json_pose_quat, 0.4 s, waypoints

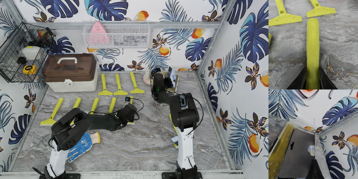R 575 -308 112, 77 -58 -27, -23 -64 73, 1. L 383 -31 19, 73 -16 -66, -19 -98 2, 23. Camera -128 -61 883, 62 -1 -78, -1 -100 0
{"right": {"position": [0.575, -0.308, 0.112], "rotation": [0.414, 0.791, 0.087, 0.442], "gripper": 0.001}, "left": {"position": [0.383, -0.031, 0.019], "rotation": [0.048, 0.907, -0.083, 0.409], "gripper": 0.023}}

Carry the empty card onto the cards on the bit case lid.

{"right": {"position": [0.568, -0.311, 0.099], "rotation": [0.425, 0.795, 0.093, 0.423], "gripper": 0.000}, "left": {"position": [0.377, -0.027, 0.010], "rotation": [0.038, 0.913, -0.094, 0.395], "gripper": 0.000}}
